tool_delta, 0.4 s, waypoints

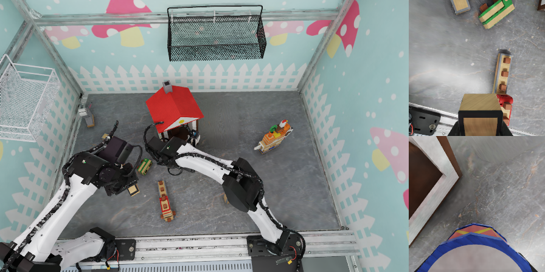R -48 896 428, 24 85 46, 87 1 -49, 72. L -240 798 283, 11 98 18, 86 -18 48, 31. Camera 986, 1 86 51, 100 -2 0

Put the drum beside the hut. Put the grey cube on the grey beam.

R482501532496496499460 L500500504501500498469
